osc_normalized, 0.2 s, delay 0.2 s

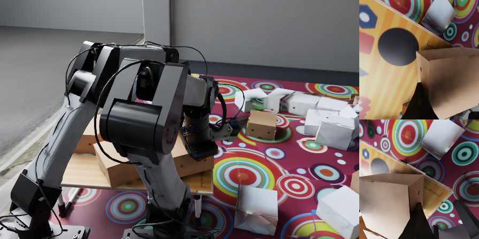R 230 -209 76, 31 -6 -95, -87 -42 -26, 0. L 354 -141 70, -18 -23 -95, -89 -37 26, 0. Camera -430 -195 579, 86 5 -50, 6 -100 0

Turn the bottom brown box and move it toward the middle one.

[-0.012, -0.002, -0.007, -0.003, 0.002, 0.003, 1.00, 0.005, 0.008, -0.009, -0.004, 0.012, 0.006, 1.00]
